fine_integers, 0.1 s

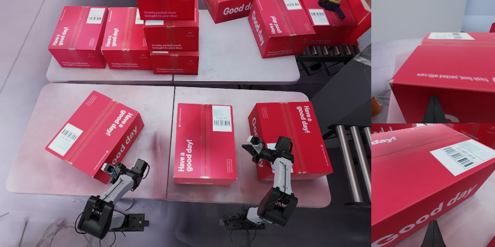R 343 -309 189, 49 74 -47, 83 -56 -1, 0. L 243 394 162, 36 92 -12, 93 -37 -1, 0. Camera -17 0 1248, 42 -1 -91, -1 -100 1
34314,-30869,18910,-20627,-10965,-12417,0,24275,39429,16248,-15890,-10699,-13958,0

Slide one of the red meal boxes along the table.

34332,-30856,18931,-20624,-10986,-12426,0,24999,41752,17616,-14559,-11394,-13740,0
